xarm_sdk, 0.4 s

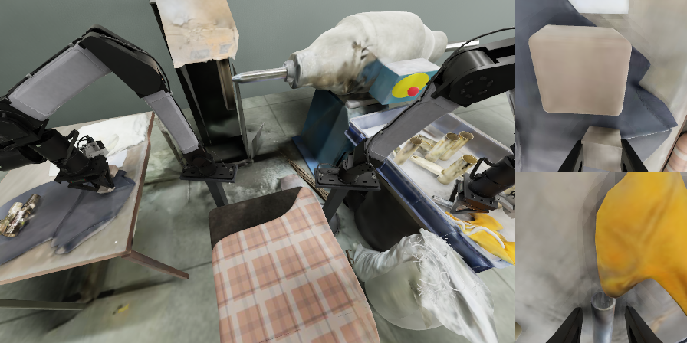R -80 -564 14, -1 0 -100, -90 44 1, 43. L -159 505 125, 0 -1 -100, 34 -94 0, 34. Camera -415 -9 559, 62 11 -78, 11 -99 -5
right.set_servo_cartesian([-79.9, -564.4, 14.0, 179.3, -0.5, -116.1])
right.set_gripper_position(394)
left.set_servo_cartesian([-158.8, 504.7, 125.0, 179.7, 0.2, 19.7])
left.set_gripper_position(310)

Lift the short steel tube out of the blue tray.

right.set_servo_cartesian([-79.4, -566.1, 10.6, 179.7, -0.2, -115.6])
right.set_gripper_position(340)
left.set_servo_cartesian([-157.9, 504.8, 121.0, 179.3, -0.2, 19.7])
left.set_gripper_position(0)
